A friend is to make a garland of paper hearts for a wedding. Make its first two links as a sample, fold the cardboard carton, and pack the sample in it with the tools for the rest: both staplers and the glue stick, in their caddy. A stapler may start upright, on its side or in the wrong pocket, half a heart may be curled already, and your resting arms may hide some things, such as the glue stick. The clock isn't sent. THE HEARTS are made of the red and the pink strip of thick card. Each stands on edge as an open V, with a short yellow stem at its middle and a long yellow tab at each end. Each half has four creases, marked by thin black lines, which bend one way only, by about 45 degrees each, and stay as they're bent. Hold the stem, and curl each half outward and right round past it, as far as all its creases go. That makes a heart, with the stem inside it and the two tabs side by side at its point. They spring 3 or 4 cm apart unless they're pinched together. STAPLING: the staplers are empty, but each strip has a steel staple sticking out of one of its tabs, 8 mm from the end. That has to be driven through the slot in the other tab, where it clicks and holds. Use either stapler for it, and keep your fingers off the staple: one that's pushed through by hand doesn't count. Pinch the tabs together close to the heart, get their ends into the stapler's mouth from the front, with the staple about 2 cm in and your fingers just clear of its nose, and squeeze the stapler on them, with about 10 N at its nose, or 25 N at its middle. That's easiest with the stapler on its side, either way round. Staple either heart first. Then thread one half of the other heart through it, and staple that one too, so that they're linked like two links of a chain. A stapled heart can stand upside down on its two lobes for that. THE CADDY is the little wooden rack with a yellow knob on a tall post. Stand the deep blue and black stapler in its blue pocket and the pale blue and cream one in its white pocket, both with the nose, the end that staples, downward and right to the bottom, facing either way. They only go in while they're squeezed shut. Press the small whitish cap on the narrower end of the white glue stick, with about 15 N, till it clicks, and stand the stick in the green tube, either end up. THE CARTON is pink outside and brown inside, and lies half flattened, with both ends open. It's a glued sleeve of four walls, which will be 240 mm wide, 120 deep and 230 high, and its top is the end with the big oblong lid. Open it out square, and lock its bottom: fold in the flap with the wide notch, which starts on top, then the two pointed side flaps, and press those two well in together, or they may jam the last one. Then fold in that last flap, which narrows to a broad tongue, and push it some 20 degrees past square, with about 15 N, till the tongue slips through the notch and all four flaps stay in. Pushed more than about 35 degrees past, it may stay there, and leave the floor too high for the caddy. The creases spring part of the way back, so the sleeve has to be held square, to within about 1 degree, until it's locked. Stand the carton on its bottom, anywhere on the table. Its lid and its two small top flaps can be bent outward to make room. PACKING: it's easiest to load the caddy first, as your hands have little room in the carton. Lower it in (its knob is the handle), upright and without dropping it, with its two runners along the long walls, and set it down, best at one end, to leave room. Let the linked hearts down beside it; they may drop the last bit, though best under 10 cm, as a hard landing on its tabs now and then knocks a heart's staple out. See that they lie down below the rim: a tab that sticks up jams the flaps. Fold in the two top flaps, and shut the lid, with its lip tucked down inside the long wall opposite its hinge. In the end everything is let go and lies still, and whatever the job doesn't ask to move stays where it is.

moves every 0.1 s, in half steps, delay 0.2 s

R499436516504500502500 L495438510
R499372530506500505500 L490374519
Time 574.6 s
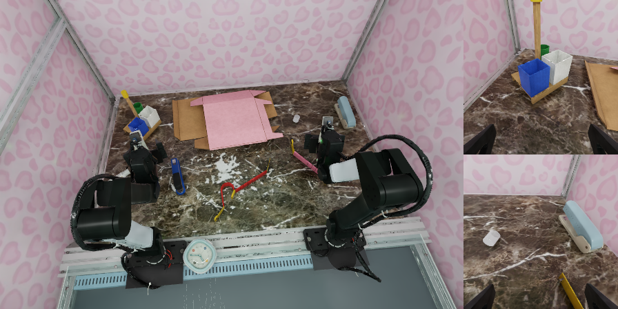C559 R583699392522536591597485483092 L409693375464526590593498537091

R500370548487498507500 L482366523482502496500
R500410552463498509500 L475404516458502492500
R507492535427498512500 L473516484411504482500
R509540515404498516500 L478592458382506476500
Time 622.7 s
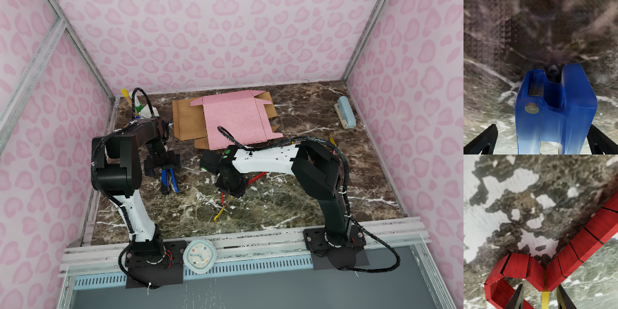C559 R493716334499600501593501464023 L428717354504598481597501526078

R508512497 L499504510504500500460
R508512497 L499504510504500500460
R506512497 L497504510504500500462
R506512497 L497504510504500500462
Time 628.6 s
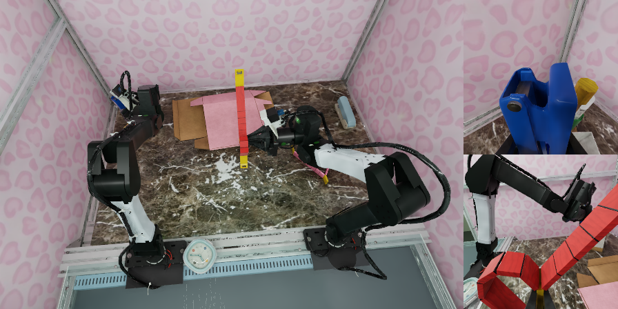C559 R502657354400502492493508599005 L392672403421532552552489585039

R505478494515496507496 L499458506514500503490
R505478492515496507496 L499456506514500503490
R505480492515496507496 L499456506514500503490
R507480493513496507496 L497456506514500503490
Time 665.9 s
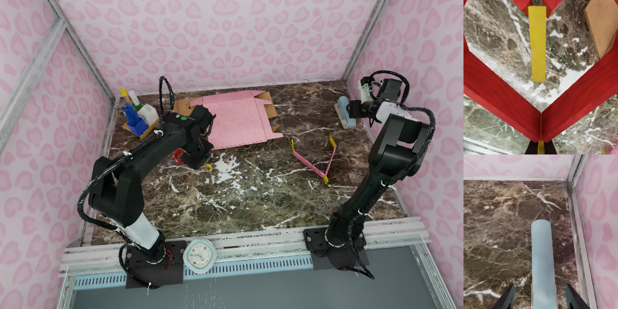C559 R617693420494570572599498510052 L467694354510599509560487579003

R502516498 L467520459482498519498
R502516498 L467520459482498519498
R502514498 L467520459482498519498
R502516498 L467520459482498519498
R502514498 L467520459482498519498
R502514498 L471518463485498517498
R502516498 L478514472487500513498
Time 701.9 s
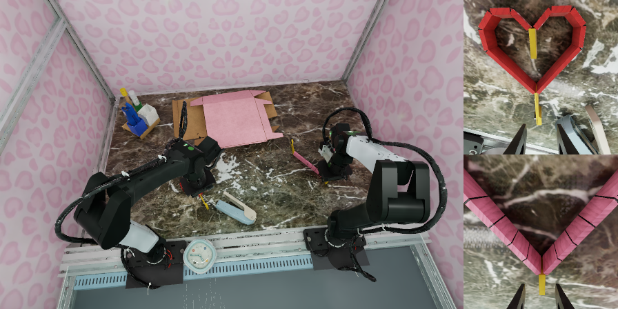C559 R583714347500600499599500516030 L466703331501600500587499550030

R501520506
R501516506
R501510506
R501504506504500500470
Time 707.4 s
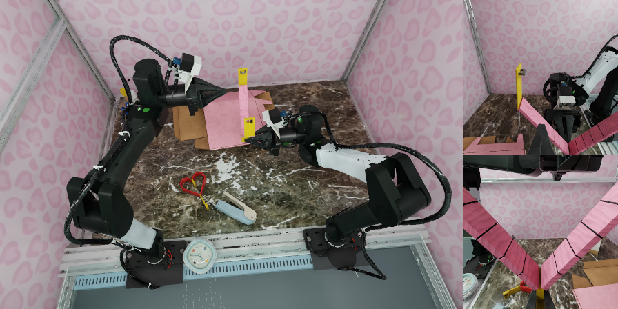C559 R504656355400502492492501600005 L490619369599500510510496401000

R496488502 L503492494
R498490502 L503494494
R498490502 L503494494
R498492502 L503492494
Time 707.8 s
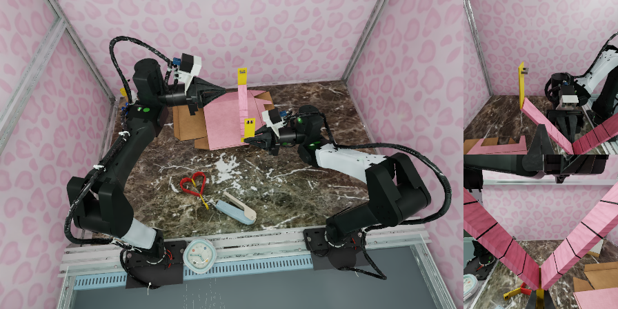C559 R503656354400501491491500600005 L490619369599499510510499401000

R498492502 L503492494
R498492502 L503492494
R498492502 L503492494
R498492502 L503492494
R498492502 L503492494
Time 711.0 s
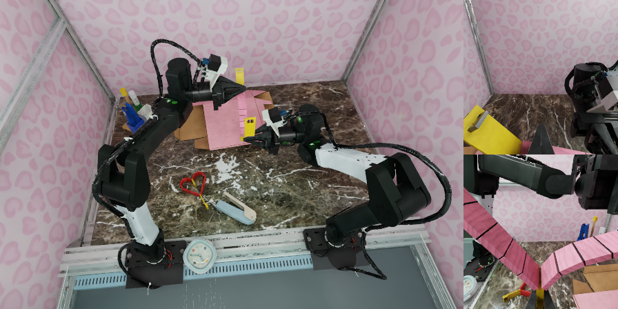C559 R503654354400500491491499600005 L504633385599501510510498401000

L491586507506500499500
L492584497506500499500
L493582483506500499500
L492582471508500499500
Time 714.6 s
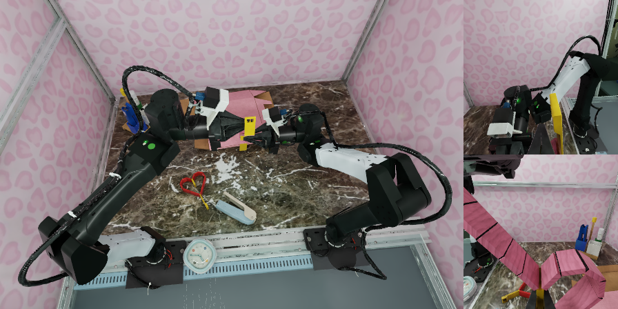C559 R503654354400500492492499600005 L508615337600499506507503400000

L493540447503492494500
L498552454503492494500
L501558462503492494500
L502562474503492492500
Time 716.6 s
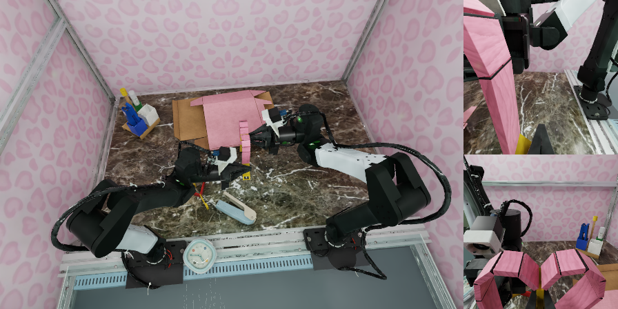C559 R503654354400500491491499600005 L509670339599504513513496401000

L489470555511504493500
L469474513511502493500
R500500496 L447474483511498493500
R501502494 L431476458511498493500
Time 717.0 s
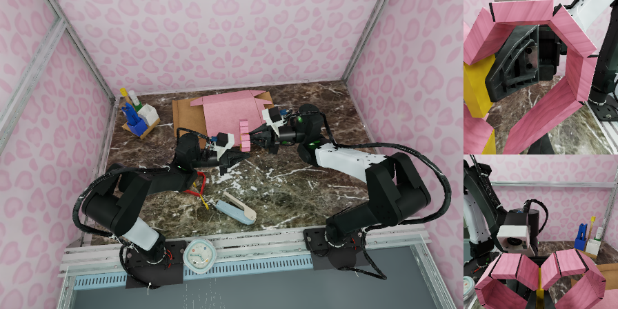C559 R503654355400500492492499600005 L508669349600502509509498400000

R500502496 L446478455510500495500
L444490469508504497525
L443506487504504498525
L436518493500502498518
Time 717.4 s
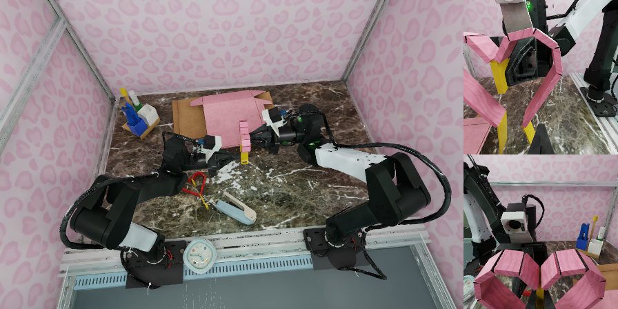C559 R503654354400500491491500600005 L499666346599499511511502401004

L447516485
L468508481502506498500
L477512488500506500505
L480516494496506500505
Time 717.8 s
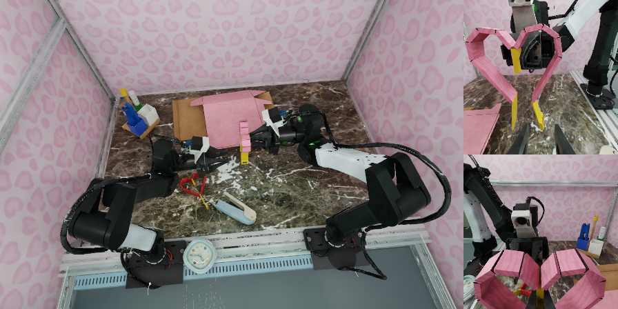C559 R503654354400500491491500600005 L490667346599499512512502401025

L480522498
L482522500
L482518498
L482516498496502500500
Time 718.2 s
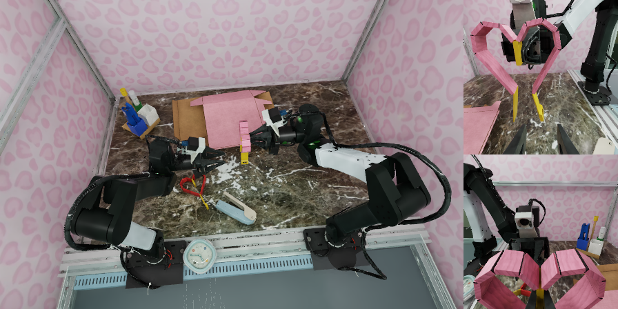C559 R503654354400500491491500600005 L488669347600499510510502401030

L484518499
L486516499
L490512497
L492508495
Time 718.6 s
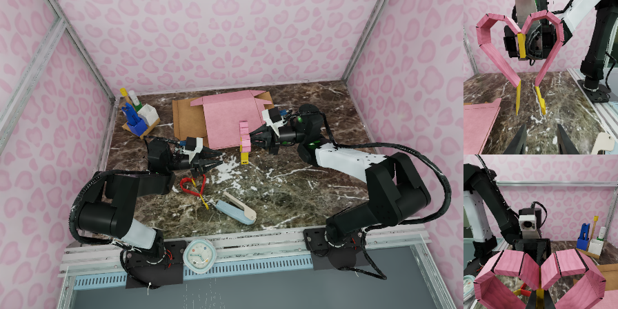C559 R503654354400500491491500600005 L486671348600499509509501400030

L494506495
L494506495
L494506495
L494506495
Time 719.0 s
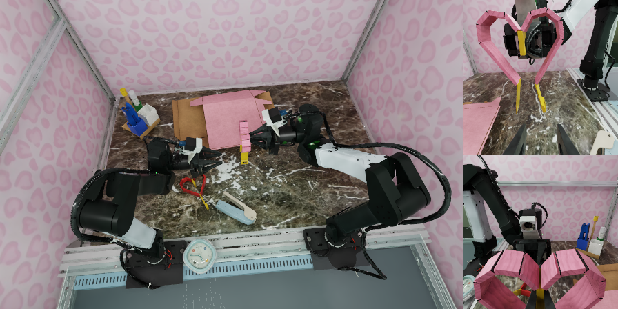C559 R503654354400500491491500600005 L485671348600499508508501400030

L494508495
L494508495
L494506495
L494508495
L494508495
L494508495
L494508495
R540512497515524489496 L469502487486496499500
R583524497528546478496 L444496479476492500500
R614544500536560459496 L444502473456488500500
R625562515539564445496 L463506469440488501500
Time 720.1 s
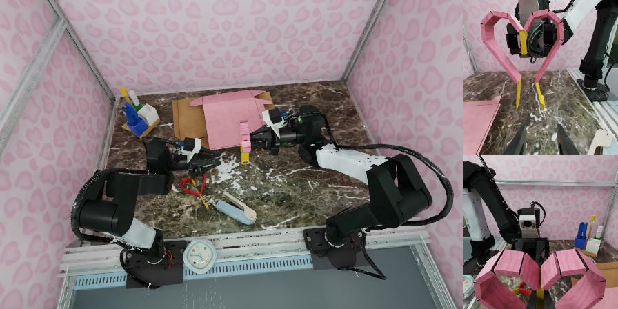C559 R505655354400502496496497600005 L483672348599499510510498401030

R620582528532558427496 L482516474421484503500
R620598532521552416496 L489520485409478506500
R624614531510538403496 L491530489401470512500
R626612525503526396496 L489538491396466515500
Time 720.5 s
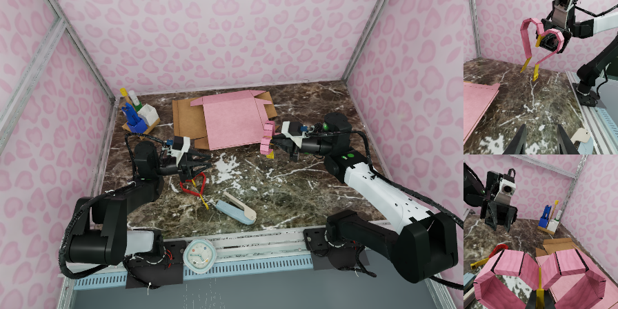C559 R523658356407520531524471593005 L477670344598503517517477404030

R627612513497510391496 L489552485394460521500
R628608501491500391496 L490560479391458525500
R631596495487486394496 L490558473397456529500
R631584491481476398496 L486556473403452534500
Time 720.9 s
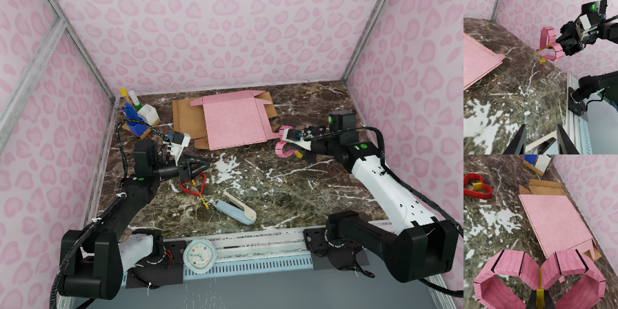C559 R541673362433559546521456587005 L475673343594519528534441427030

R627574491474462403496 L484566471404448544500
R623572489466454409496 L480576472405446550500
R614570484463450422496 L476574472415440559500
R604568481459450434496 L471572469424436564500
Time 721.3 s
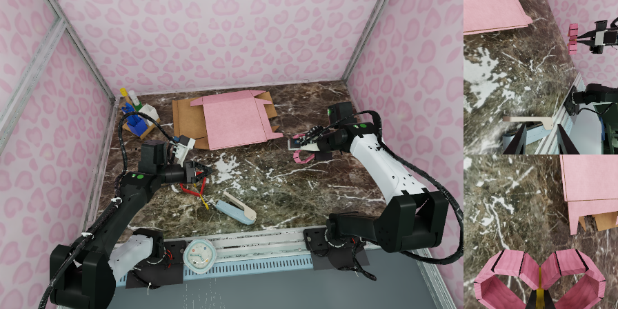C559 R559687365466588534491461592005 L476679339583547531556423468030

R585578463458456450496 L467564467442432571500
R570588452457460460496 L458558470457428577500
R546582456468472475496 L454558474475426584500
R528580460475484484496 L448554477490424588500
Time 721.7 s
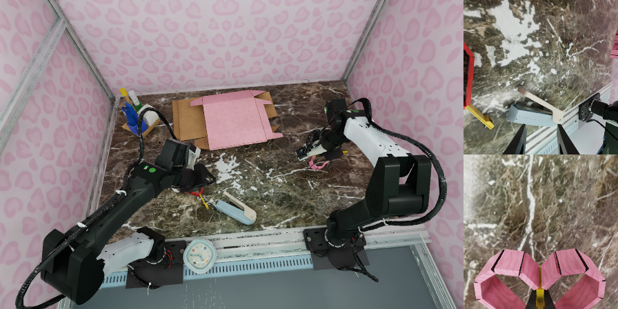C559 R573699366491599513463484591005 L477689333557579525580440509030

R517566471485492493496 L446550479513428587500
R510558481490496497496 L441544483531432587500
R507542485492496499496 L429538486539444578500
R506532482492498499496 L420530491542456566500
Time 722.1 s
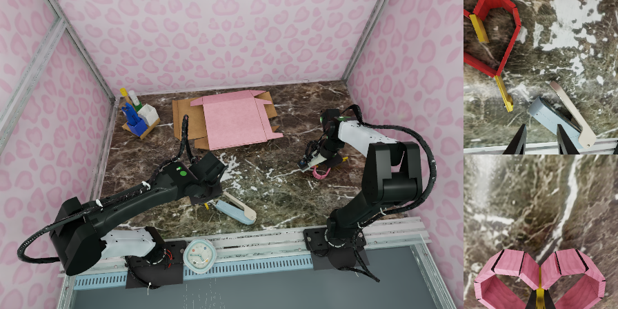C559 R577711362499600504454496589005 L477699326514595527592477533030

R506518482492498499518 L428508502534468545500
R506512476490500499518 L437498505523480530500
R506510472488500499513 L449492508514488521500
R507510468486500499500 L456494502508494519500
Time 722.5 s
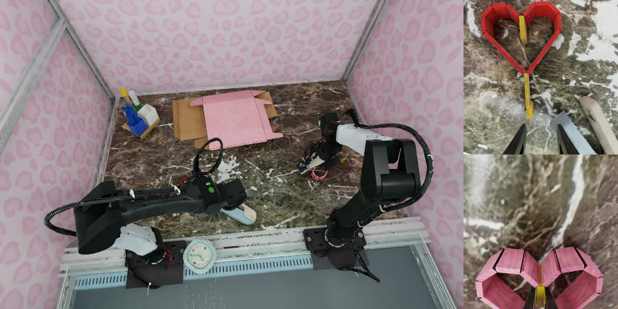C559 R577715364499600507453494588015 L473705323484590540588494547030

R507510466484500499500 L460496499506496519500
R505508466484500499500 L460496499504498518500
R505508466484500501500 L460496497504498518500
R505508466484500501500 L460496497504498520500
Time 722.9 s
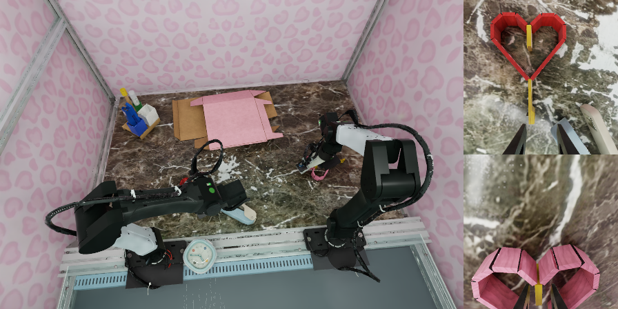C559 R577715364500600508453493588022 L472704324482589542586493550030

R503452484494508501500 L460496497502498520500
R504398500504518502500 L462496497502500520500
R502386502504544502500 L464496497502500518500
R503400492500566504500 L464496497502500518500
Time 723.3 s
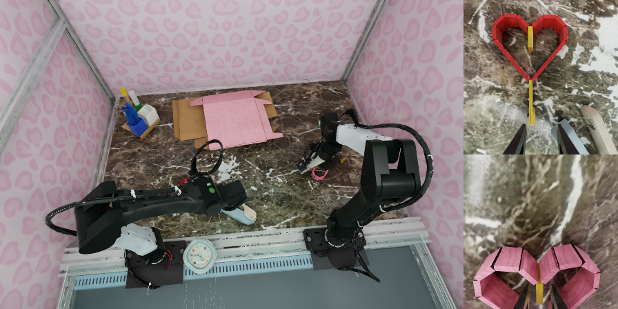C559 R577713365500600508454493589022 L471704324482589542586493551030

R503464468481596506500 L464496497502500518500
R504508458471620510500 L464496497502500518500
R501514468475634510506 L464496497502500518500
R498508478483642509506 L464496497502500518500
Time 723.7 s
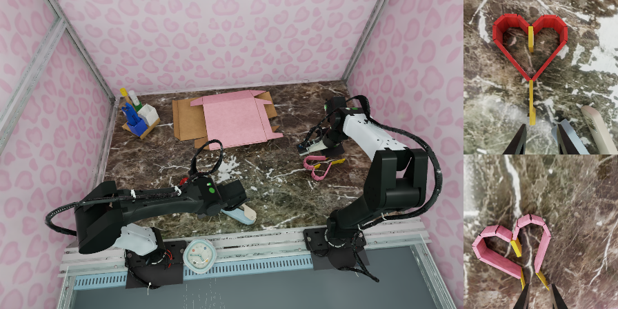C559 R578700369501599515484485598022 L471704324482589542586493551030

R495494488491646507505 L468498495503500516500
R495492490495648508500 L474498496501500512500
R497492492495650508500 L484498497501500508500
R497496490495650508500 L490498497
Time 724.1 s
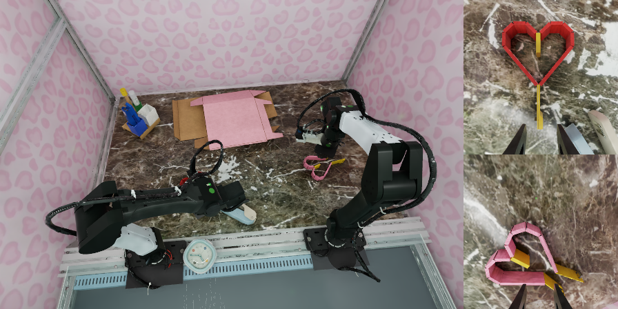C559 R577701369504599510548489587028 L468704324477587543586497551030

R497494492497650506505 L492500497
R497494492497650506505 L494500497
R499492494499650506500 L494500497
R499494494502650504500 L496500498
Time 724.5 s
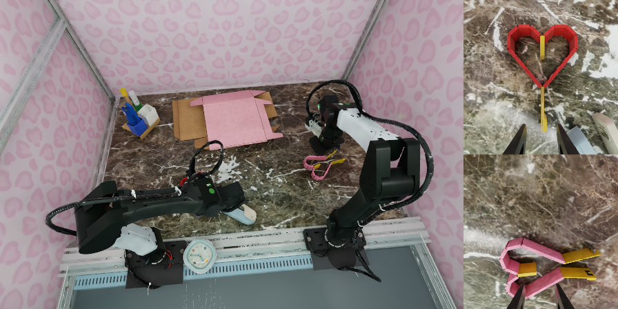C559 R577701370506599509593491535032 L467704324475587544586498551030

R499494494504650504500 L496500498
R499494494504650504500 L496500498
R500492496506650505500 L496500498
R502492498506650503500 L496500498
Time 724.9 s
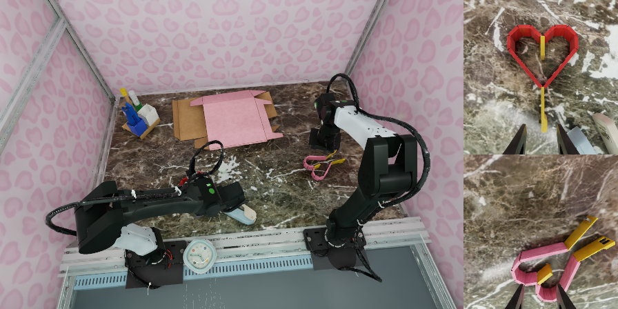C559 R576701372508599509594495466033 L467704324475587544586498551030

R500492496506650503500 L496500498
R501492494506650503500 L496500498
R503494490504628500500
R505494488502604498500
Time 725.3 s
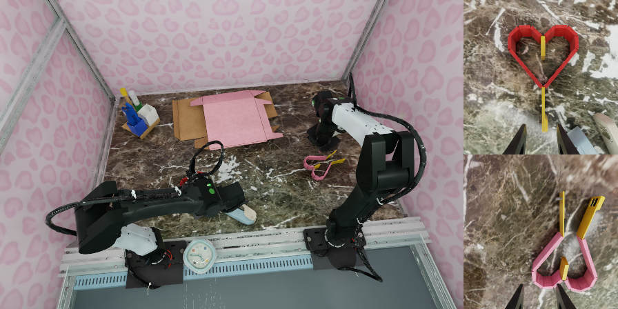C559 R575700374510599508549502413033 L467704324475586544586499551030

R508504475494568495500
R509514461486542495500
R509514461484522495500
R509514461482512494500
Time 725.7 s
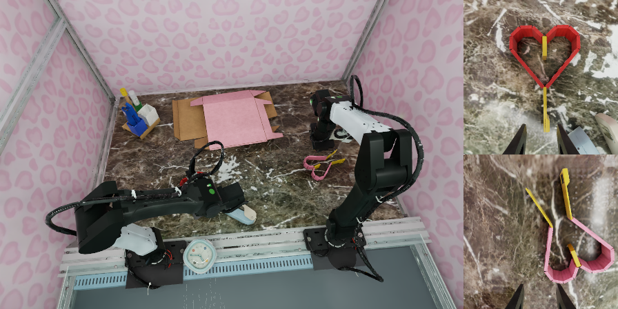C559 R574700375511599507504507400033 L467704324474586544586500551030

R509510465484506495500
R509508467484504495500
R509510467484502495500
R509508467484502495500
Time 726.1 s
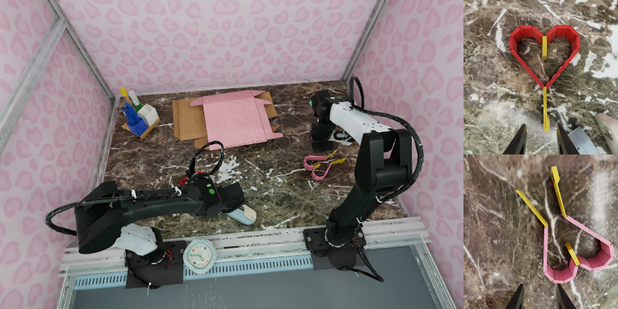C559 R575701374512599506497507400033 L467704324474586544586500551030

R509508467485502493500
R509508467485502493500
R509508467484502495500
R509508467484502495500
R509508467484502495500
R509508467484502495500
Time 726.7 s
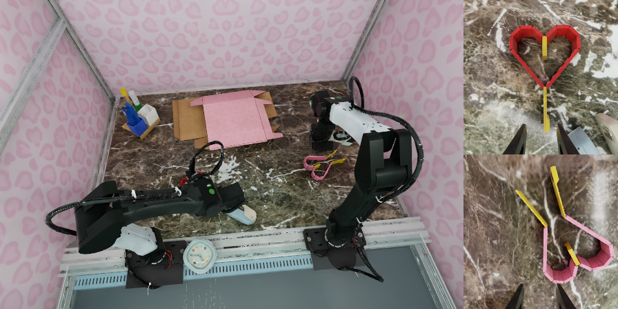C559 R575701374512599506497507400033 L467704324474586544586500551030

R509508467484502495500
R507526462479502492500 L493514513
R505542464475502490500 L485528529
R502538472479502492500 L488526527
R502538482486500495500 L497528530
R503534490494500495500 L508530527502506496500
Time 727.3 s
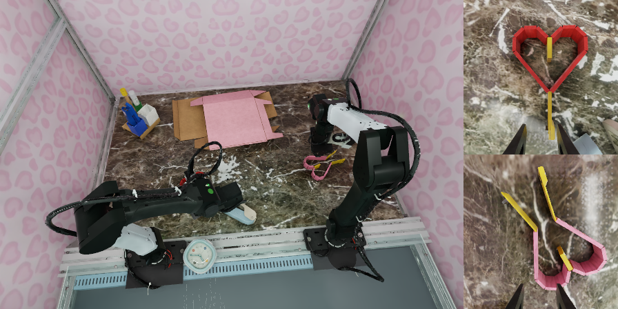C559 R575705371514599499496499400033 L464706325473586543585501552030

R502530496 L508528523500506496500
R500530500 L508528521
R500526502 L512524519
R502524500 L511524515
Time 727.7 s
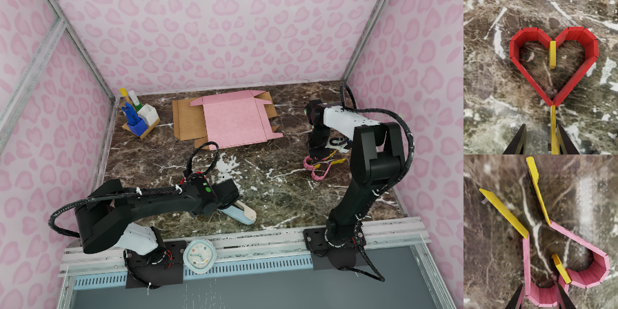C559 R575710370516599495496496400033 L462710327473586543586502552030

R502524498 L509522513
R502520498 L509518513
R502520496 L509518511
R502520496 L509520511
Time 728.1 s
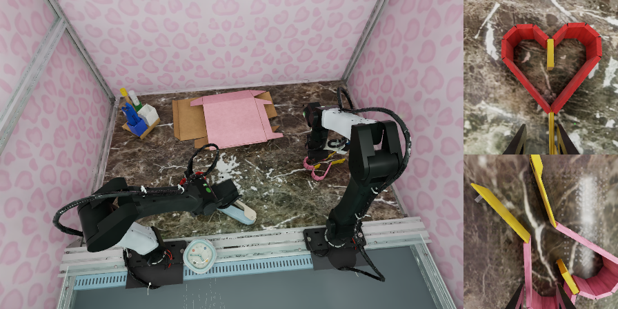C559 R575714370516599496496496400033 L463713328473586543586501551030

R502518496 L509518509
R502512496 L509514509
R502506496 L509508509
R503504494496500498467 L507506509500500498470
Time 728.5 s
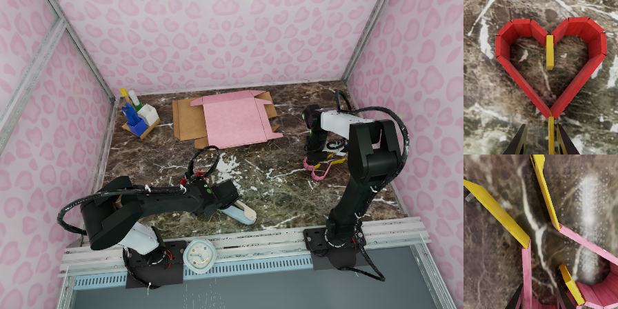C559 R575716370516599496496497400033 L463716328474586543586501550030

R503504492496500498467 L505504506500500498470
R503502492496500498488 L505504506500500498488
R503502492 L505504506
R503502492 L505504506
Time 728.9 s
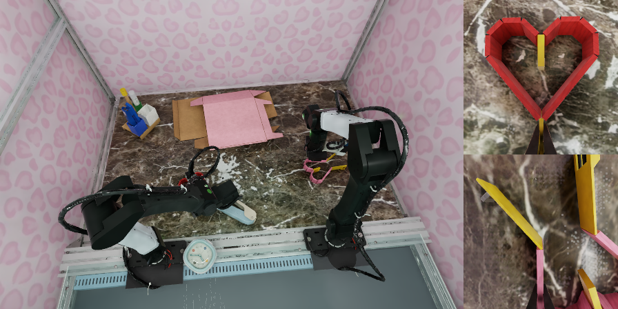C559 R575716371516599496496497400004 L463716329474586544586500550003

R503502492 L505504506
R503502492 L505504506
R503502492 L505504506
R503502492 L505504506
R503502492 L506504505
R503502492 L506504505
R503502492 L506504503
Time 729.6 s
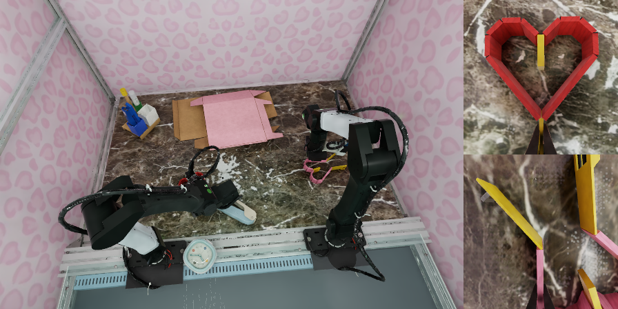C559 R575716371516599496496497400004 L463716329474586544586500550003

R501502492 L506504503
R501502494 L504504502
R503502494 L506504503
R503502494 L504504502
R501502494 L504504502
R501502494 L506504503
R501502494 L504504502
R499436508506500503497 L517440512505500490498
R498368522516500503497 L529374519510500481498
R488346527519492510497 L529346517508510483498
R479342528525482514497 L516350505501522490498
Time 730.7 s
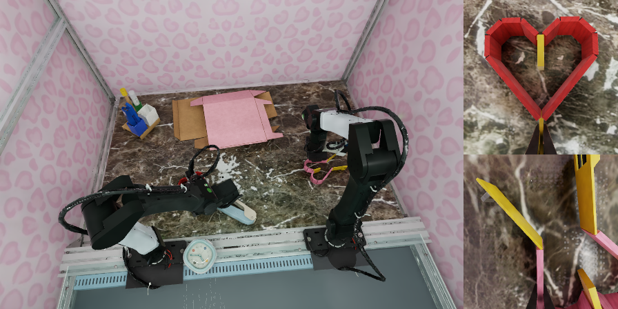C559 R575715369517598494496495400004 L464713330475586544586499551003

R471384508516466519497 L493396485489540509498
R460420499508452525497 L488426479482554519498
R444458497507434533497 L500440482484574519498
R430478500511420539497 L513444487487588515498
